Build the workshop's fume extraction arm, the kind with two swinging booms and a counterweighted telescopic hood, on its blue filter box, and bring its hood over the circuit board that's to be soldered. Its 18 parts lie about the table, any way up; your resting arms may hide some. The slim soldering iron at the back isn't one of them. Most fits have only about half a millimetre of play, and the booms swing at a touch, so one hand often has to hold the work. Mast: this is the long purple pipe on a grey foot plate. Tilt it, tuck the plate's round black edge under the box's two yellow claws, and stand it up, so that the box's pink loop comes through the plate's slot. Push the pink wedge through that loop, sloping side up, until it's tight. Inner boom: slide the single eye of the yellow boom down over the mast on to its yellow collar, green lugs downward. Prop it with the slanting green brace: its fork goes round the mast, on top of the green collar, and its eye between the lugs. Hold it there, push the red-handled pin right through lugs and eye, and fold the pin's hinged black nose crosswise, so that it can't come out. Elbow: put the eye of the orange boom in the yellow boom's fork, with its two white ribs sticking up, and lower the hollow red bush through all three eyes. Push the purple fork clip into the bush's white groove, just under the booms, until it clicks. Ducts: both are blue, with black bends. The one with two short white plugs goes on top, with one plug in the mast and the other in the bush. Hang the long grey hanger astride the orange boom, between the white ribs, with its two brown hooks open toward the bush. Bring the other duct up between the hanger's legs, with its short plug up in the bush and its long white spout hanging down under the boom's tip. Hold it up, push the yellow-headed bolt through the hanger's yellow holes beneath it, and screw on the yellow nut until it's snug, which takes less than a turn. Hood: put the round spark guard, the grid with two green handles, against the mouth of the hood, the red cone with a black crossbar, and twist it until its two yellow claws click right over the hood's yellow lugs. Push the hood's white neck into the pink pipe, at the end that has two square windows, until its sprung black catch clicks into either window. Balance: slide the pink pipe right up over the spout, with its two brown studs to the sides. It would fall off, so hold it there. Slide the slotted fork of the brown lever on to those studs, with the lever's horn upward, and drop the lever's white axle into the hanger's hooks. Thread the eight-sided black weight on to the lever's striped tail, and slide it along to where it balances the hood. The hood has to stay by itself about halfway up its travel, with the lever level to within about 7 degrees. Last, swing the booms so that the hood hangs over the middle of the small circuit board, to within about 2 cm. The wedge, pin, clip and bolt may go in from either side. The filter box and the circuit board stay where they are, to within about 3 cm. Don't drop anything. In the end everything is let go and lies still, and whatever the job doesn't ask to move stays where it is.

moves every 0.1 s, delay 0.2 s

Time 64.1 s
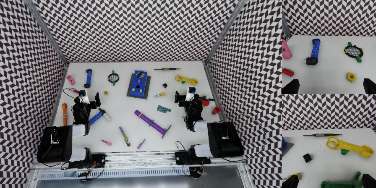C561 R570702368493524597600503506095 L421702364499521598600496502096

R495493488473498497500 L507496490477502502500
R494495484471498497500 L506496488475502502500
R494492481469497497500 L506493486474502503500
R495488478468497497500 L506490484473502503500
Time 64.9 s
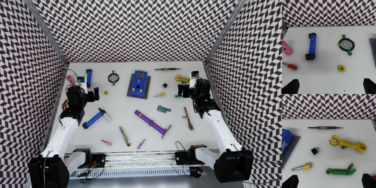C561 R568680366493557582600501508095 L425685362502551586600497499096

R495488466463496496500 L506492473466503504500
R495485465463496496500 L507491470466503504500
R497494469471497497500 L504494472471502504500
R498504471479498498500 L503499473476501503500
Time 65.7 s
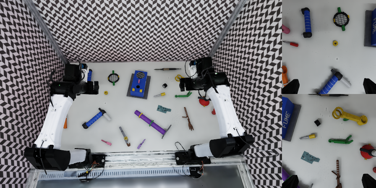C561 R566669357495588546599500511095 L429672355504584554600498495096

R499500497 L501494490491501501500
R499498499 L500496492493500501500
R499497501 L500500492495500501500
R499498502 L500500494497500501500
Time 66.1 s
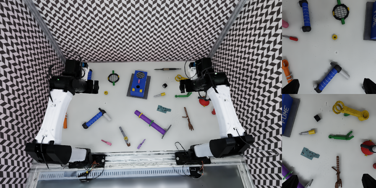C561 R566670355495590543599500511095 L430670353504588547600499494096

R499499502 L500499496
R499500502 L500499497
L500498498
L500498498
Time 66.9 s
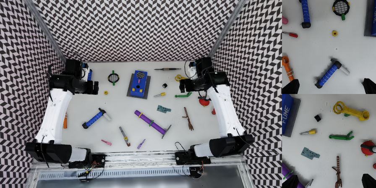C561 R566670355495590543599500512095 L430670351503590544600499494096

hold
R492509492498495498460
R485518484496491497460
R479528476493488496475
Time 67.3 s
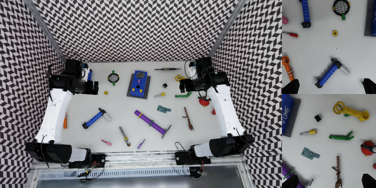C561 R566670355495590543599500512085 L430670351503590544600499494096

R480531471492487495494
R482528472493487495500
R482527473494487495500
R483529473494488494500
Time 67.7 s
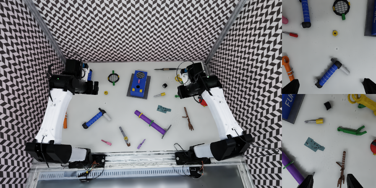C561 R558678348492594534597499526051 L430670351503590544600499494096

R483529473494488494500
R484530473494488494500
R484529474494488494500
R484529474494488494500
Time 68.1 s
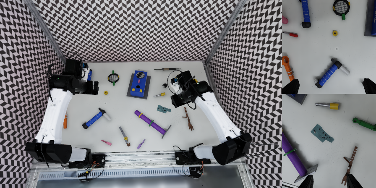C561 R550687339491596525591498541050 L430670351503590544600499494096

R484529473494488494500
R485531473494488493500
R486531473493488493500
R485532474493488493500
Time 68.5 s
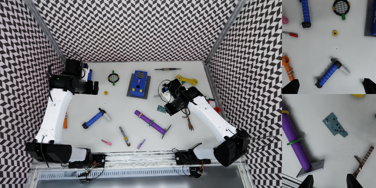C561 R543696331492598516584498555050 L430670351503590544600499494096

R486534474492489493500
R487534475492489493500
R493526481494493494500
R495522484495495495500
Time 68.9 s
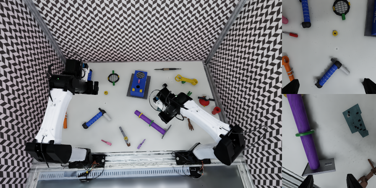C561 R536704322495600508574498568050 L430670351503590544600499494096

R497520485495496495500
R497521483495496495500
R499519484495497495500
R501517486495498495500
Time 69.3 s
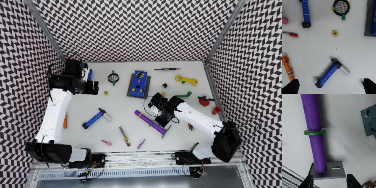C561 R532710318498600504567498574050 L430670351503590544600499494096

R503514488496499496500
R504514488496499496500
R504514487495499496500
R503514488495499496500
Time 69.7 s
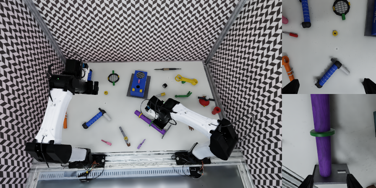C561 R530713316499600502564499577050 L430670351503590544600499494096

R503514487495499496500
R505511489496500496500
R507509490496501496500
R509508492497501496500
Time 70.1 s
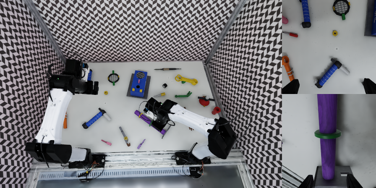C561 R528715314500600501561499579050 L430670351503590544600499494096

R509508492497501496500
R509507492497501496500
R509507492497501496500
R508506493497501497500
R506504495498501498500
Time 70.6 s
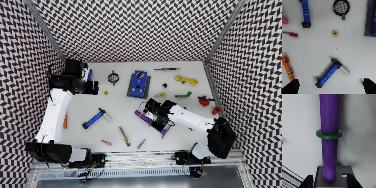C561 R528716314501600500561499579050 L430670351503590544600499494096

R503502497
R502500499
hold
hold
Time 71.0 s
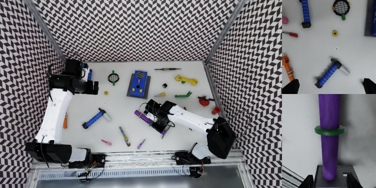C561 R530717312502600499562499579050 L430670351503590544600499494096

R503509499499501499500
R504516499
R505521499498501499500
R501516502
R497512505
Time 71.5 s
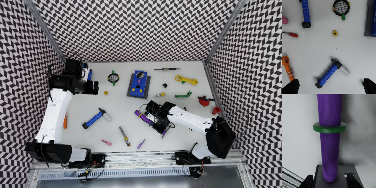C561 R531720311505600497562500579050 L430670351503590544600499494096

R496510506502501503500
R497510505502501503500
R497510505
R497507505
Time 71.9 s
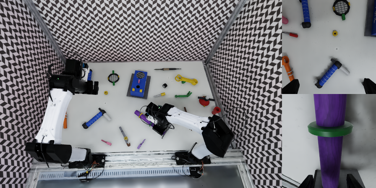C561 R532724311506600496562500579050 L430670351503590544600499494096

R497508505
R497508505
R498508504
R498505504
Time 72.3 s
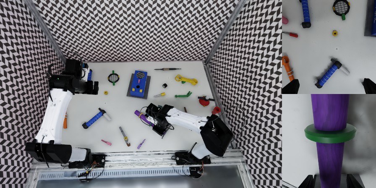C561 R532726311505600497562500579050 L430670351503590544600499494096

R498503504
R497501504
R498501504
R498501504
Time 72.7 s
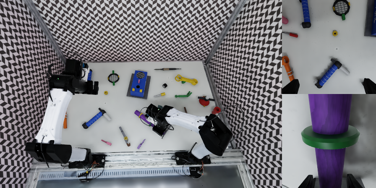C561 R532728311505600497562500578050 L430670351503590544600499494096

R498501503
R499501503
hold
hold
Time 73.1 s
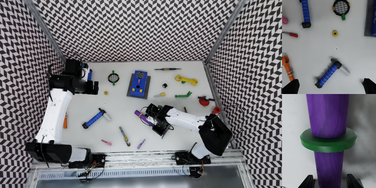C561 R531728311504600497562500578050 L430670351503590544600499494096

hold
hold
hold
R500500499500499499460
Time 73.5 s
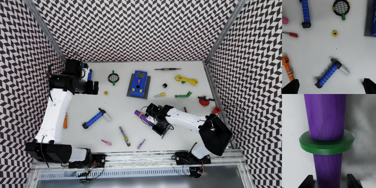C561 R531728312503600497563500578050 L430670351503590544600499494096

R500500499500499499460
R500500500500499499469
R501500500500500499471
R500500500500500499471
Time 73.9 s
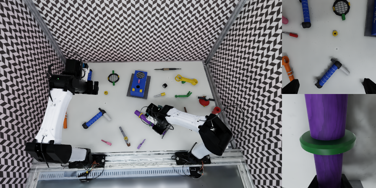C561 R531728312503600497563500578030 L430670351503590544600499494096

R500500500500500499471
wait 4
R501493500 L509506502497502496500
R501486500 L518513503495505492500
R498474505502498502490 L529522505493508487500
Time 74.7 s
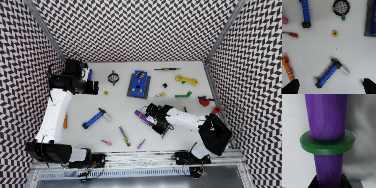C561 R531728312503600497563500578030 L430670351503590544600499494096

R495464510504497505490 L536527506491511483500
R493466512506497506490 L531524503492509486500
R490460517509495510490 L529524502492509486500
R489456520510493512490 L529522501493509487500
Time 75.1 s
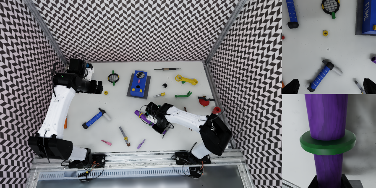C561 R531724312505600496562500578030 L436675353515591539599489488096

R487450525512492514490 L530524501492510486500
R487457521511493513490 L524520500493509489500
R486457521512492514490 L526522499493509488500
R486456520512491515490 L528523499493510487500
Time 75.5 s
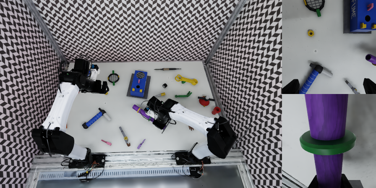C561 R529715318497600503559499581030 L444680355528590532596476483096

R485453523512492516490 L530525499492511486500
R482447528515491519490 L533528500491512485500
R480445529516489520490 L535528500490513484500
R481450526516490519490 L533524499492512485500
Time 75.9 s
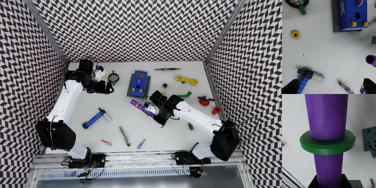C561 R527706323488599508554499584030 L451686357540588525591465478096

R478449528517489521490 L535524499491512483500
R476447532519488523490 L537524498491513481500
R477451529518489521490 L531521497492511484500
R474449533521488523490 L533522497491512483500
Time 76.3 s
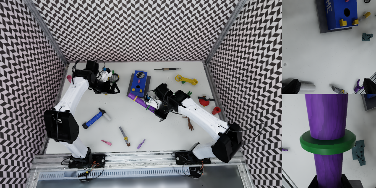C561 R525698329476596514548499588030 L460693359554583514583451473096

R472449535523487524490 L536522498491513481500
R475452531521489522490 L530517498493511484500
R473451534523488523490 L532517500493511483500
R470450537524486525490 L535513501493512481500
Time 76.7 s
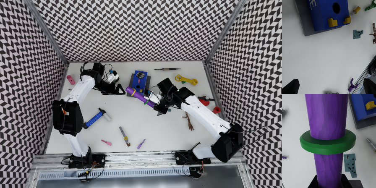C561 R521693336463591519542498591030 L469702360566575502572438470096

R473454533522488523490 L530509501495510483500
R471457537524487524490 L520506497495507487500
R469462538525486525490 L509498493497504491500
R468467543526484527490 L505493495498503493500
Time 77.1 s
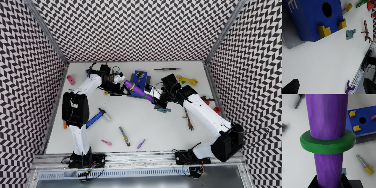C561 R517688344448582525536494593030 L477708362574566492561428468096

R469472543527483527490 L503495495498502495500
R469475543528483528490 L503496495498502495500
R469473541529482528490 L502497495497501496500
R469473540531482529490 L501498495497501497500
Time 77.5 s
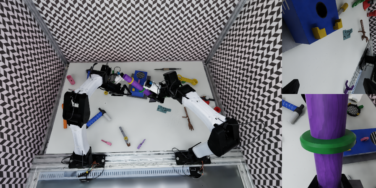C561 R512689354432568529529489595030 L479707362576564491558426466096

R470473539532482530490 L501500496498501498500
R472476537533482530490 L500501497
R474477535533482529490 L500502498
R477475530531484527490 L499503499
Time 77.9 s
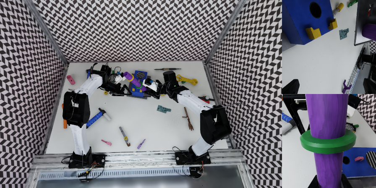C561 R505695366417549528522482596030 L480706361579561489555424466096

R480472525530485525490 L499503499
R484472520527488521490 L499502499
R488476518524491517490
R495475514519495512490
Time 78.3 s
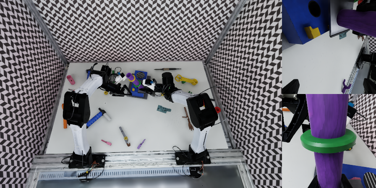C561 R498701375406525523515471594030 L480706361579561489554423466096

R498479513516498510490
R500484514514499508490
R501485513512500507490
R501488514511501506490
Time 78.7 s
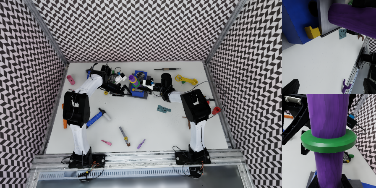C561 R495700377402512516511463592030 L480706361579561489554423466096

R500491515511503505490
R499492516511504504490
R499495515510504503490
R499497514509504503490
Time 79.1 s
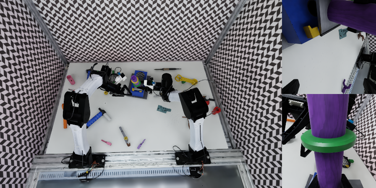C561 R495700378401506513509461591030 L480707361579561488554423466096

R499500514508504503490
R499502514507504503490
R499502513505505502490
R499502511504506501490
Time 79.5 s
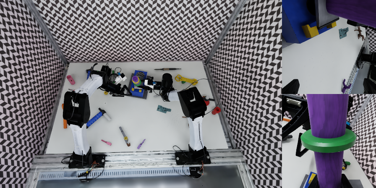C561 R495700380401502512510456589030 L480707361579561488554423466096

R499503509502506500490
R499500505502503501490
R498491502505502502490
R498490502505501501490
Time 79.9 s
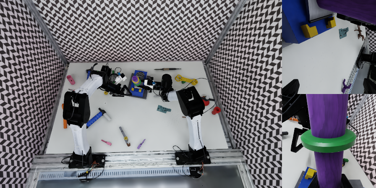C561 R495703382401503515513456589030 L480707361579561488554423466096

R498490501505501501490
R498490500505500501490
R499491500504500501490
R499491499504500501490
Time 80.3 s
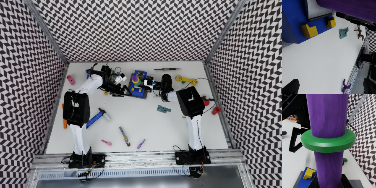C561 R495703383401502517514456589030 L480707361579561488554423466096

R499491499504499501490
R500492499503499501490
R500493499
R500494499
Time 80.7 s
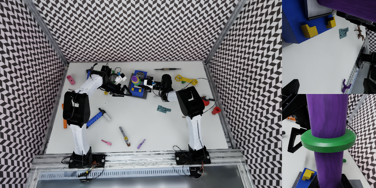C561 R495702383402502517515454588030 L480707361579561488554423466096

R500495499
R500495499
R500496500
R500496500
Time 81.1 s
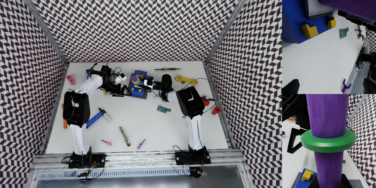C561 R495702383401501517515453587030 L480707361579561488554423466096

R500496500
R500496500
R500496500
R500496500
R500496500
R500496500
R500496501
R500497501
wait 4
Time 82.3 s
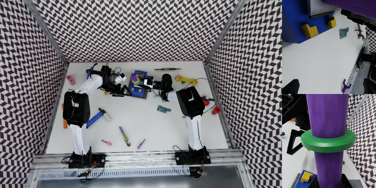C561 R494701383401501517514452587030 L480707361579561488554423466096

R497500500
R495500500
R493499500
R494500500
R496502500
R498503501
R499503501
R499503501
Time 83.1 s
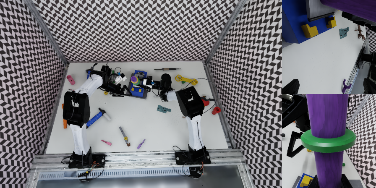C561 R493700382401500516514452587030 L480707361579561488554423466096

R499503501
R499502501
R499502501
hold
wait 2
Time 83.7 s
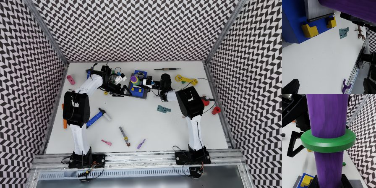C561 R493700382401501516514453587030 L480707361579561488554423466096

hold
hold
hold
R501504499501500500490
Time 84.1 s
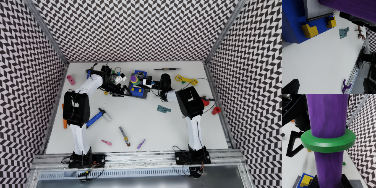C561 R493700383401501516514453587030 L480707361579561488554423466096

R501507499
R500509497
R500511495500501500490
R500512493498501500490
R499513490496500500490
R500513489493500501490
R500510489492500502490
R500508490494500501490
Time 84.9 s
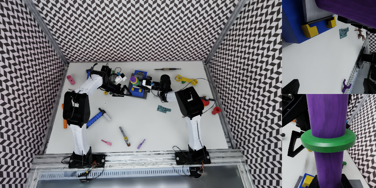C561 R492701382401501517515454588030 L480707361579561488554423466096

R499506491496499501490
R499504492
R500503493
R500503493
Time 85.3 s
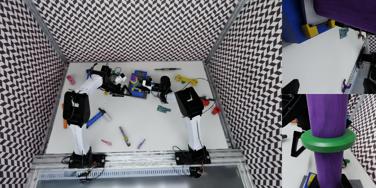C561 R492703381402501518516460590030 L480707361579561488554423466096

R500503493
R500503494
R499502494
R499502495
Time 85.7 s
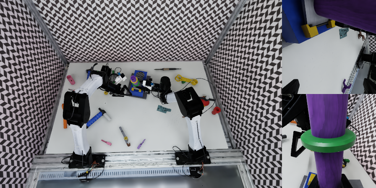C561 R493703380402501519517460590030 L480707361579561488554423466096

R499502495
R499502496
R499502496
R499502496
